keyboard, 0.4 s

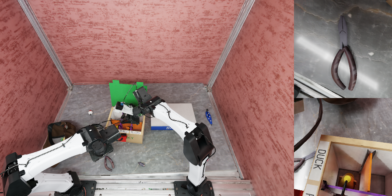R -123 684 408, -78 62 -7, -8 1 100, 22. L -218 763 259, -10 99 13, 84 1 54, 45. Camera 892, 1 77 63, 100 -1 0

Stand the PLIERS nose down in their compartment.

L> a18 f45 w20 i15 j9
